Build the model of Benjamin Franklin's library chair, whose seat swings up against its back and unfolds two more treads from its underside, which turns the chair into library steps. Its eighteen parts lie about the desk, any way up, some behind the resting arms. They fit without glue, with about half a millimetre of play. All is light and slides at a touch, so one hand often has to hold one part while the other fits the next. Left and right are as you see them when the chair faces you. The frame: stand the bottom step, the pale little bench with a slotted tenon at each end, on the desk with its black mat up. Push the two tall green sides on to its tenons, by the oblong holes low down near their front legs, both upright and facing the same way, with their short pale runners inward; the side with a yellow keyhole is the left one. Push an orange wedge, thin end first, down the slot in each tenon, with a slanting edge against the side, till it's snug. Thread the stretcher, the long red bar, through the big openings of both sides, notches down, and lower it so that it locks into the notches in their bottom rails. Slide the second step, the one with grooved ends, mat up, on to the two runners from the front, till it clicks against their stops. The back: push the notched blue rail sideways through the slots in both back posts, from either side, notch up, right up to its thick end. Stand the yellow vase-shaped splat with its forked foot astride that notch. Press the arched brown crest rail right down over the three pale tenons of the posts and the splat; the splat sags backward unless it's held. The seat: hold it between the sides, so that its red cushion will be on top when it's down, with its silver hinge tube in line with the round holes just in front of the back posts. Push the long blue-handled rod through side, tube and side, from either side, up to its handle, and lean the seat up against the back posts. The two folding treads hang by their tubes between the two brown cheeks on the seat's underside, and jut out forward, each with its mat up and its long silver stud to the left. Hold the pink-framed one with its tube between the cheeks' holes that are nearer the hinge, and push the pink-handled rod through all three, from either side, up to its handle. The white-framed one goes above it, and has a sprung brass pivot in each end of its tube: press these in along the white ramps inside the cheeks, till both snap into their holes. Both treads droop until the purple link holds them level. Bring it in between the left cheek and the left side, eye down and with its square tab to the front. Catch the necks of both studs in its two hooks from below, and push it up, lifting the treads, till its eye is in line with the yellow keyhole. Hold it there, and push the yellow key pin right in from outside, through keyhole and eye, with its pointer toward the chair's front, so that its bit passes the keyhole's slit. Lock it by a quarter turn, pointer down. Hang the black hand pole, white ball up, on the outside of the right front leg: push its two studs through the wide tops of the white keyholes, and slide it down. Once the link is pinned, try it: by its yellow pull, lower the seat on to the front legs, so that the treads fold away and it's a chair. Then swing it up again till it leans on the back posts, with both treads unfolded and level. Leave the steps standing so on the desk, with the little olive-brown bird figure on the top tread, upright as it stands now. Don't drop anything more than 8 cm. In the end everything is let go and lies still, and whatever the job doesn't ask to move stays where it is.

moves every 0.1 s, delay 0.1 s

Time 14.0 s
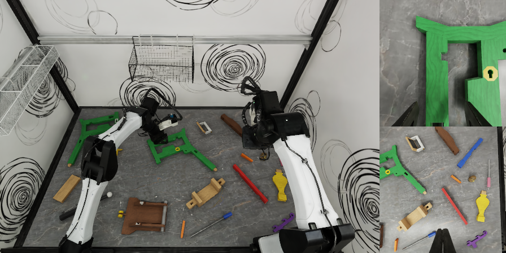C550 R555652360503589545600497499000 L475716410540590518544498410058

L499495503
L499495503
L499495503
L499495503
L499495503
L499495503
L499495502
L499495502
L499495502
L499495502
L499495502
L499496502
L499496502
L500496502
L500496501
L501496501
L501496501
L501496501
L501496501
L501496501
L501496501
L501496501
L501496501
L501496501
L501496501
L501496501
L501496501
L501496501
L501496501
L501496501
L501500502
L502504503
L503509505
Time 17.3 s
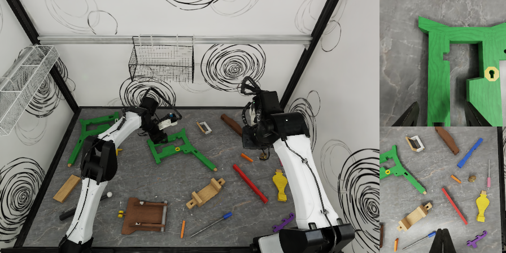C550 R555652360503589545600497499000 L474715410540590518545498411058

L504513505
L504516504
L505520503
L505524501497500501500
L506527500497500501500
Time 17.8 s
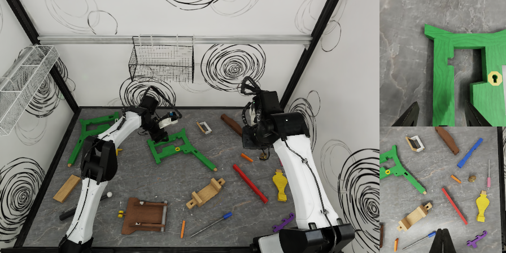C550 R555652360503589545600497499000 L475714413542588521545500411058

L505526499496500502500
L505525498497500502500
L505525498497500502500
L503524497497500502500
L503524496496500502500
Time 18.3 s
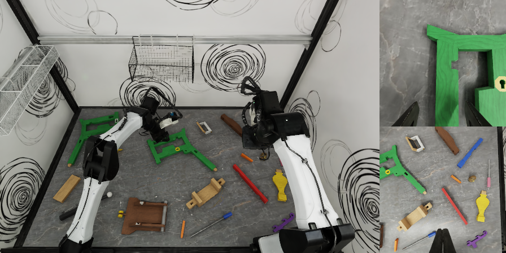C550 R555652360503589545600497499000 L476716414542588522546500411058

L502524495496500502500
L501523495496501502500
L502522495496501502500
L501522495496501502500
L502522495496501502500
L502522495496501502500
L502521495496501502500
L501521495496501502500
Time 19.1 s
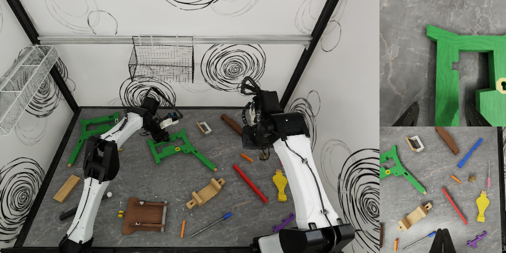C550 R555652360503589545600497499000 L476717414542588522546500411058

L502520495497501502500
L502520495497501502500
L502520495497501502500
L501520495496501502500
L501521494496501502500
L501520494496501502500
L501516495497501502500
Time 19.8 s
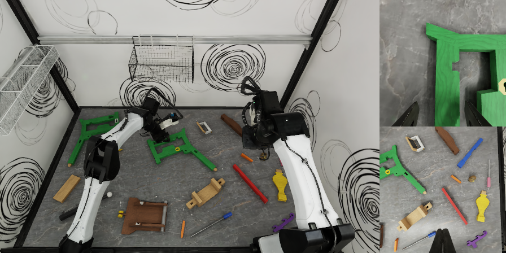C550 R555652360503589545600497499000 L476718414542588521546500411058

L501515495497501502500
L501515495497501502500
L501515495497501502500
L501515495497501502500
L501515495497501502500
L500514496497501502500
L500509497
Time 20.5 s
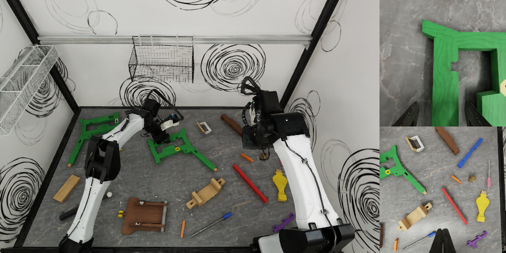C550 R555652360503589545600497499000 L477721413541589520546498411058

L499503499
L499498501
L499496501
L499497501
L498498500
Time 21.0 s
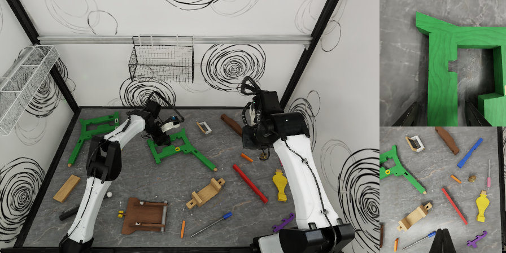C550 R555652360503589545600497499000 L477723413541590518545497411058

L498497500
L498498500
L498498500
L499498500
L498497501
L498498500
L498497500
L498498500
L498498500
L498498500
L498497500
L498498500
L498498500
L498498500
L498498500
L498497500
L499498500
L499498500
L499497501
L499497501
L499498501
L499497501
L499497502
L499497501501500500460
L499497501501500500460
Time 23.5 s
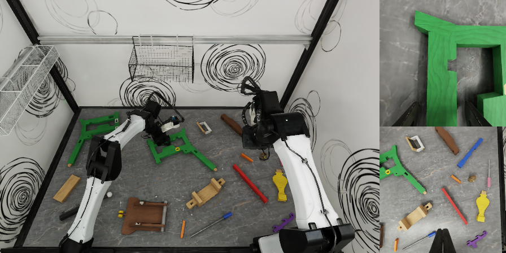C550 R555652360503589545600497499000 L477723412541590518545497411049

L500497501501500500460
L500497501501500500468
L500497501501500500468
L499497501501500500468
L499497501
L499497501
L500498501
L500497501
L500497501
L499497501
L499497501
L499497501
L500497501
L500497501
L500497501
L500497501
L500497501
L500497501
L499497501
L499498501
L500497501
L500498501
L500498501
L500498501
L500497501
L500498501
L500498501
L500498501
L500498501
L499487501
L499476501
L498461498498491501490
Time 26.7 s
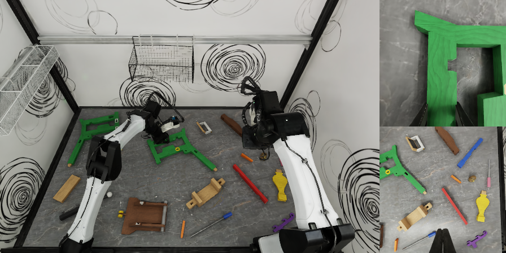C550 R555652360503589545600497499000 L476723412540590517545497411032

L498449495496483501490
L495441489492471501490
L493434483490462501490
L490424479491455501490
L487418478493450501490
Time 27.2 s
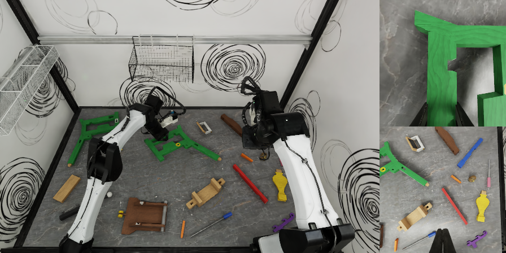C550 R555652360503589545600497499000 L474713409530594517566492425032

L482418475494448501490
L479423473495446501490
L475434469496446501490
L473443467496445501490
L474464470498445502490
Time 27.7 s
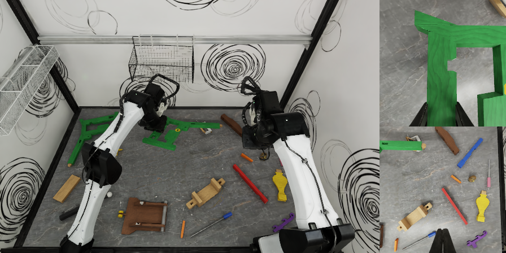C550 R555652360503589545600497499000 L470690401515596523596491474032

L476483476499445503490
L477508482501445505490
L478524488503445507490
L477533489507445508490
L477532491513446508490
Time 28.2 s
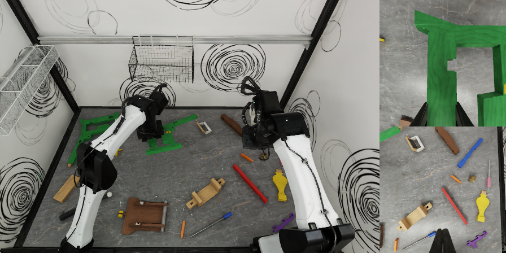C550 R555652360503589545600497499000 L463695389492598515594502534032

L475525490518449508490
L476517491522452508490
L476510493523458508490
L474511490521462508490
L476510492519469508490
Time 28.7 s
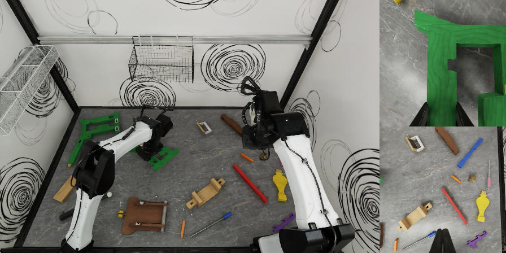C550 R555652360503589545600497499000 L456713380472595514563507578032

L479509493516474507490
L484506498513482505490
L487504501510489504490
L490497503507493504490
L491492502505496504490
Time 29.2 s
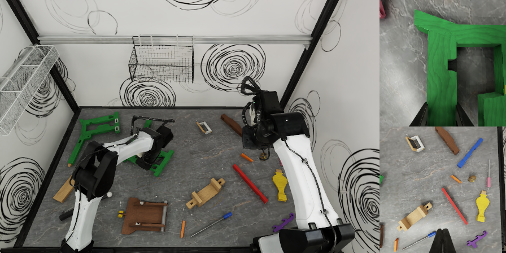C550 R555652360503589545600497499000 L452721377465592518543499590032

L491490501504497504490
L491490501504497504490
L491490501504497504490
L491489502504497504490
L491489501503498504490
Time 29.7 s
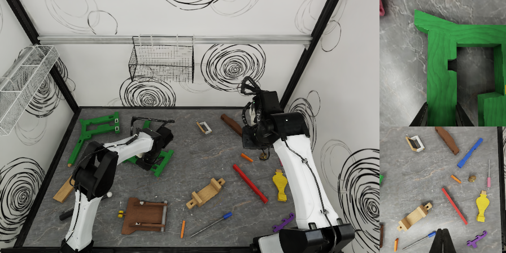C550 R555652360503589545600497499000 L452722377465592518542498591032

L491489501503498504490
L491489501503498504490
L491489501503498504490
L491489501503498504490
L491490501503498504490
L492490501503498504490
L494492501502499503490
L495493500
L496494500
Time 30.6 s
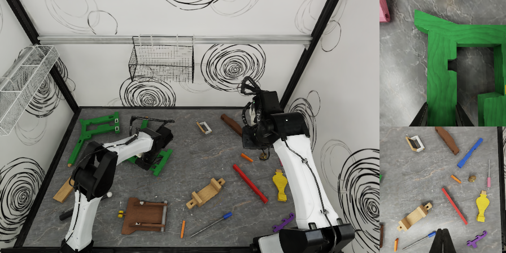C550 R555652360503589545600497499000 L451721378462590520541497591032

L496494500
L497494501
L497494501
L497494501
L497494501
L497494501
L497494501
L497494501
L497494501
L498495501
L498496501
L499498501
hold
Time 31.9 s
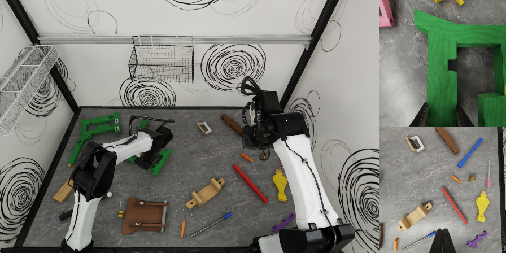C550 R555652360503589545600497499000 L450719378461590520541497591032

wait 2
L499501501
L499503501
L498506501500499500490
L498508501
L498510501
L498512501499499500490
L498512501
L499513501
L499513501
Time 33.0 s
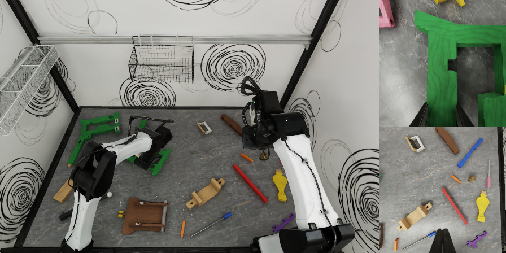C550 R555652360503589545600497499000 L449720378461590520540497592032

L499513500
L499512499
L499512499
L499512499
L499512499
L499512499
L499512499
L499512499
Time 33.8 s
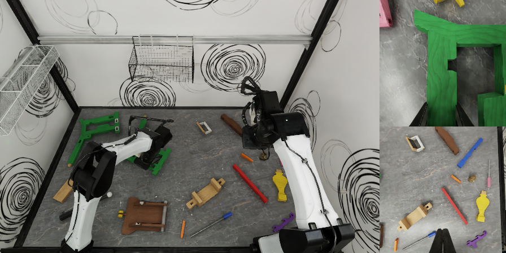C550 R555652360503589545600497499000 L449720378461590521540496592032

L499511499
L500509499
L500508498
L500507498
L500507498
L500507498
L500507498
L500507499
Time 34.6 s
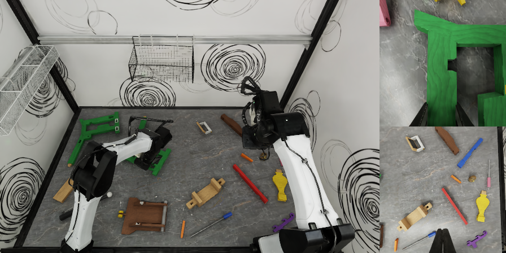C550 R555652360503589545600497499000 L449721378461590520540496592032

L500505499
L501502500
hold
hold
L501500500500500499516
L501500500500500499516
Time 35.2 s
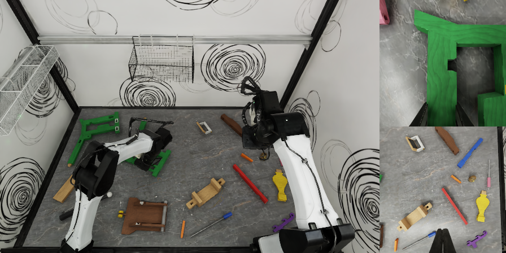C550 R555652360503589545600497499000 L449723378460590519540498592032

L501500500500500499515
hold
L500500498
L500500498
L503494497
L505488495
L508482494
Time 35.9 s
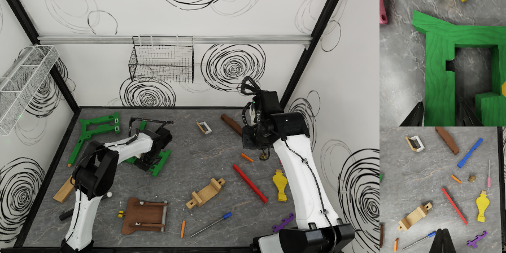C550 R555652360503589545600497499000 L449723378460590520539497592047

L512475494
L512474495
L512475494
L509480494
L506483496
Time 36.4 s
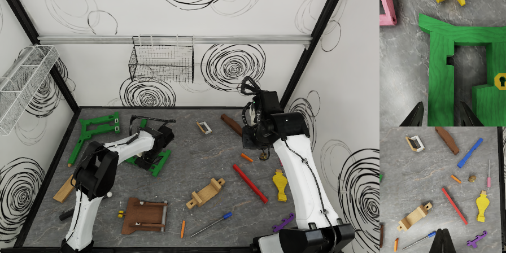C550 R555652360503589545600497499000 L451719377459589518539498592047

L506485497
L506486498
L506486499
L506486499
L507486499
L507486499
L507486499
L507486499
L507486499
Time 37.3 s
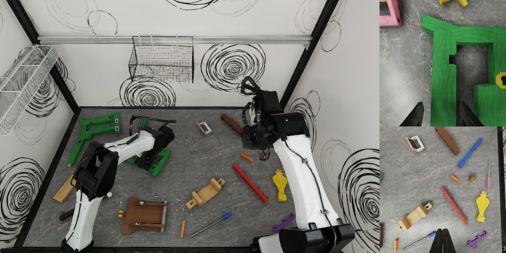C550 R555652360503589545600497499000 L450718377459589518538500592047

L506487500
L504490500
L502496499
L501500498
L501501498
